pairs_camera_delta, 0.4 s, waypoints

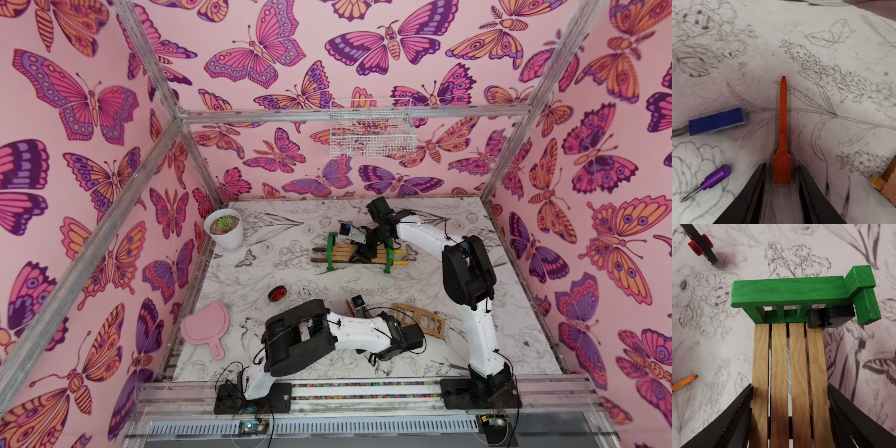R 57 97 972, -62 47 63, 8 -76 65, 66. L 76 319 863, -22 8 97, 92 -31 23, 33. Camera 887, -2 -64 -77

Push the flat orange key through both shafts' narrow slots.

R: position x=+0 y=+0 z=-1 rotation rx=-0.1 ry=-0.1 rz=+0.0 grip=-41 | L: position x=-1 y=-6 z=-6 rotation rx=+0.2 ry=-0.5 rz=-0.3 grip=-33
